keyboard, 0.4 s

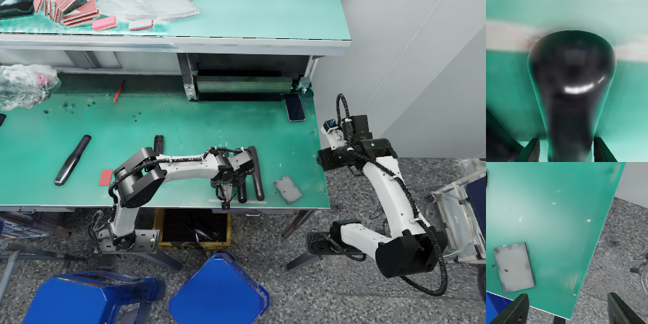R 302 774 414, -13 91 40, 94 -1 33, 64. L -48 937 398, -2 96 28, -100 0 -7, 44. Camera 951, 2 89 45, 100 -2 0

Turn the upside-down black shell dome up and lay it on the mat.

R> x1 L> r19 x1
